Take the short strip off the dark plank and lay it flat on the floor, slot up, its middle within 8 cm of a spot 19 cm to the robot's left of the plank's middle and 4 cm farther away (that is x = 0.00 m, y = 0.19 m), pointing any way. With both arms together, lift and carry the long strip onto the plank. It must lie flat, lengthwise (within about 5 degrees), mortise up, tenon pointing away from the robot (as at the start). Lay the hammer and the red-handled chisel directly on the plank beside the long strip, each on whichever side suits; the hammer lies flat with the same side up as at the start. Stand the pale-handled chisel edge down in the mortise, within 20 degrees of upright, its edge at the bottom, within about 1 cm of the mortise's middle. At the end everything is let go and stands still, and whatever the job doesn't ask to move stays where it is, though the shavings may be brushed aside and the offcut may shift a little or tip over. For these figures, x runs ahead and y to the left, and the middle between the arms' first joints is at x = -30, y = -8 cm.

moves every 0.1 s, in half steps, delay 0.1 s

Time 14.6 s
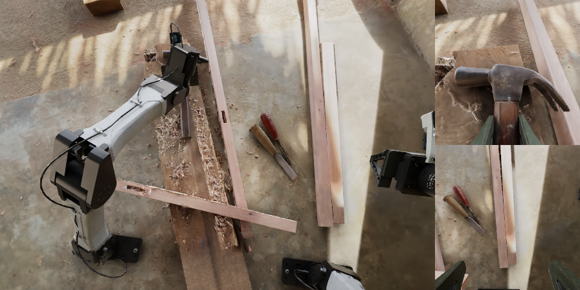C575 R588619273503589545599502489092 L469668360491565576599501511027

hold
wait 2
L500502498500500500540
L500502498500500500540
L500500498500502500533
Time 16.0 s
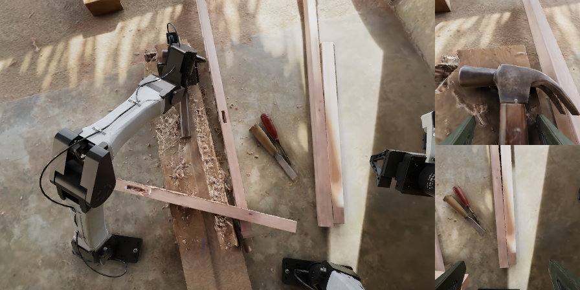C575 R588619273503589545599502489092 L468669360490565575599501513069

L507434509
L514420497504512500500
L515426474500520504500
L520436442497534506500
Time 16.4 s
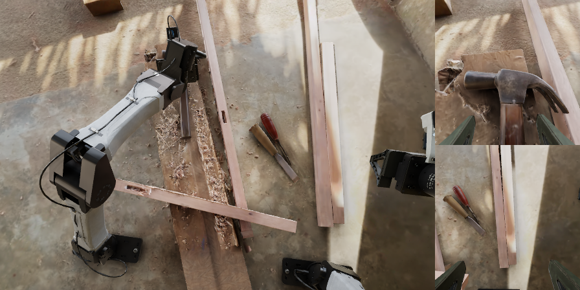C575 R588619273503589545599502489092 L468665359490567573599504510069

L524436421497544506500
L521446437496538504500
L523456437496540504500
L522468427493544507500
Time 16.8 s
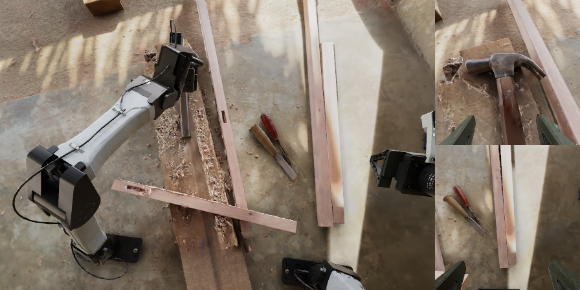C575 R588619273503589545599502489092 L470659349500569572599508492069

L519474436493536507500
L523466433494540505500
L522468423493544507500
L517472434492536505500
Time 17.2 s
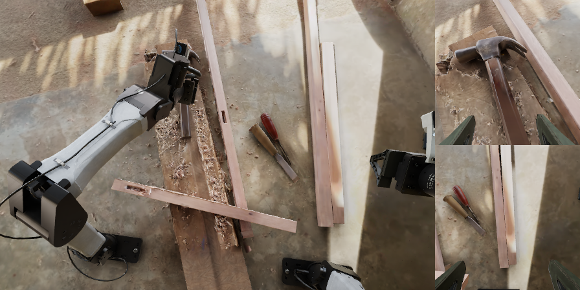C575 R588619273503589545599502489092 L471658338508574567596513474069

L523468431494540505500
L522472421492544505500
L517478432494538505500
L521472431494540503500
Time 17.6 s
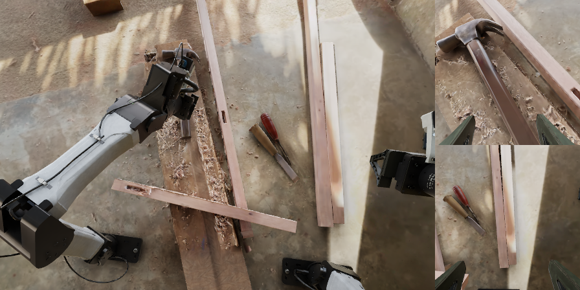C575 R588619273503589545599502489092 L473657327516578561589516456069

L522476421492544505500
L519478432492536503500
L523474429494540503500
L520478421492542505500
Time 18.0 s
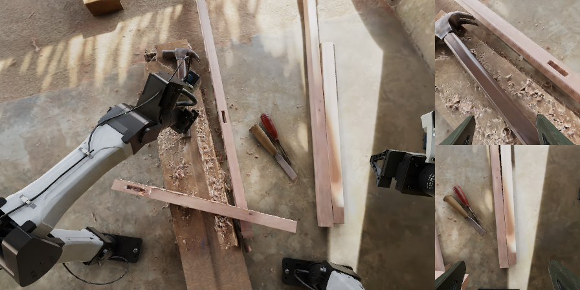C575 R588619273503589545599502489092 L475655318522582553579517441069

L517480432494536503500
L519478430494540503500
L518480420490542505500
L517482430492536503500
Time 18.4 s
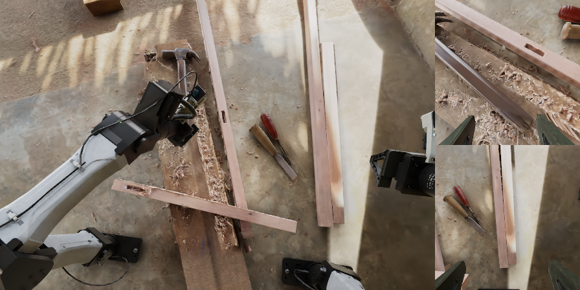C575 R588619273503589545599502489092 L476655306526586543566517427069

L521478429494538501500
L517482418492542503500
L515484430492536503500
L516482428492538501500
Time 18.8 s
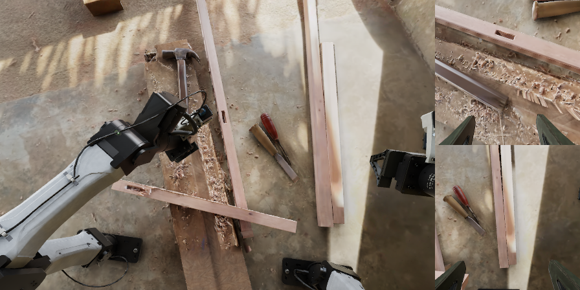C575 R588619273503589545599502489092 L479654295529589534550516415069

L516482420490542503500
L517480432492536501500
L519478430494538499500
L518478422492540501500
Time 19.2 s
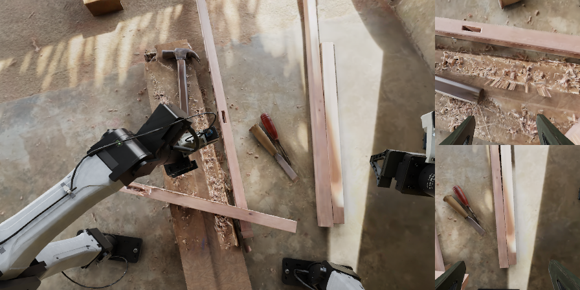C575 R588619273503589545599502489092 L480655285529593524534513407069

L517478432492534499500
L519478430492536499500
L518478424490540501500
L517474436494534497500
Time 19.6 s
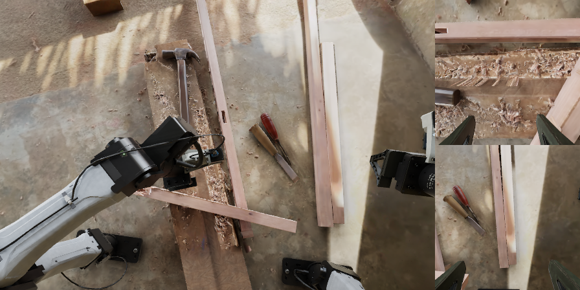C575 R588619273503589545599502489092 L481656273526596512515508402069

L522470439493534495500
L520470440493532495500
L519470436493532495500
L518470458495522492500
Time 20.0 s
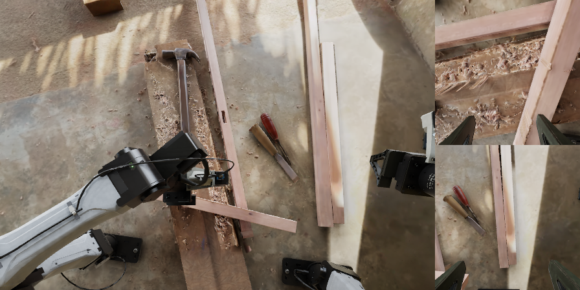C575 R588619273503589545599502489092 L482656264523597504498504400069

L514472464495520492500
L514474466495518492500
L514478462495518492500
L514478466495516492500
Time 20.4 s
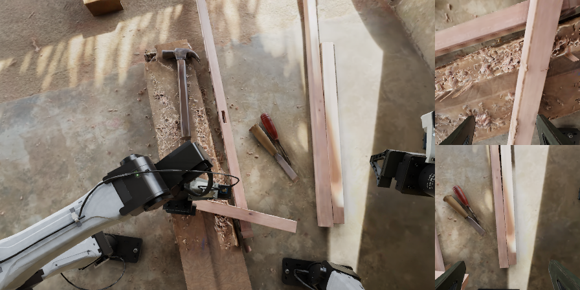C575 R588619273503589545599502489092 L483656260523597501491503400069

L511480471493514495500
L509480471493512495500
L511482473493512495500
L513482472493512495500
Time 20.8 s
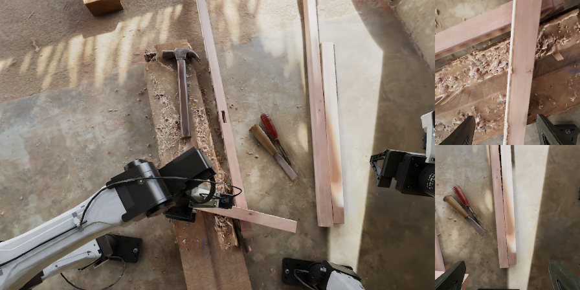C575 R588619273503589545599502489092 L484656256521598498484501401069

L512482477493510493500
L512482483495506492500
L509482487495504492500
L507482489495504494500
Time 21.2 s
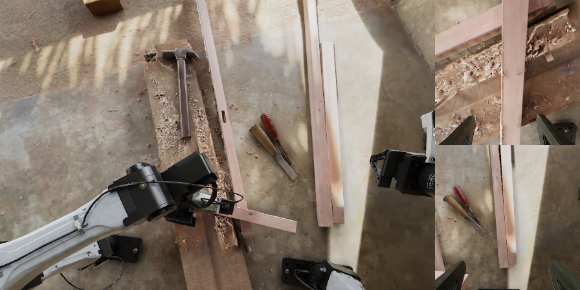C575 R588619273503589545599502489092 L484656254521598497481501402069

L507482489495504494500
L507482491495502492500
L507486493495502494500
L505488493
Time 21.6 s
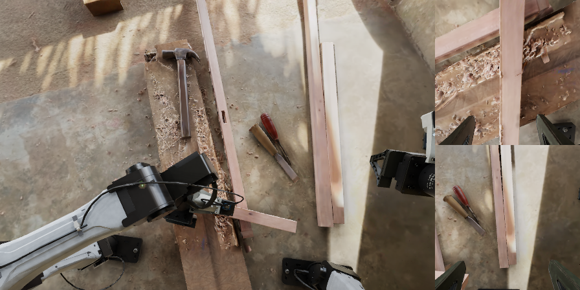C575 R588619273503589545599502489092 L485655254522597495480499402069

L504492498
L502496500
hold
hold
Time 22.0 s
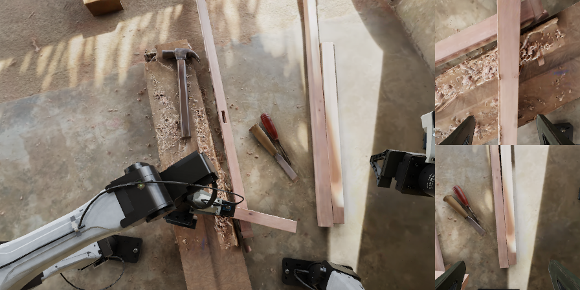C575 R588619273503589545599502489092 L486654253524597494479499402069

hold
L500508500
L502516498
L503534492500502500500
L507552489
L499546488
L495542490
